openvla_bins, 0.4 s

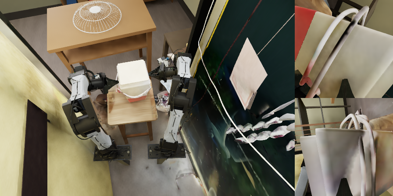R 14 -135 872, -96 6 27, 26 51 82, 0. L -167 -90 856, 85 -16 50, 12 -87 -49, 0. Camera 913, -1 -46 -89

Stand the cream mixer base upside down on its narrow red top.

129 129 128 128 129 128 0 128 128 128 128 127 128 0
